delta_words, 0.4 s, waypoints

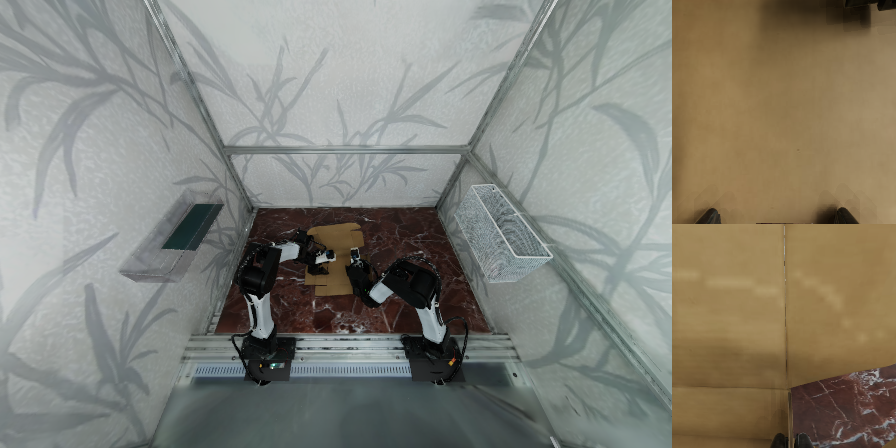R 92 815 483, 0 19 98, 98 -18 3, 2. L -51 861 448, 68 74 1, 1 0 -100, 55. Camera 878, 0 77 64, 100 1 0

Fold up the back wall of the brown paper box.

R left 3 down 1 near 4 ccw 1 close 2 L left 4 down 7 near 4 tipnear 1 tipleft 1 open 1
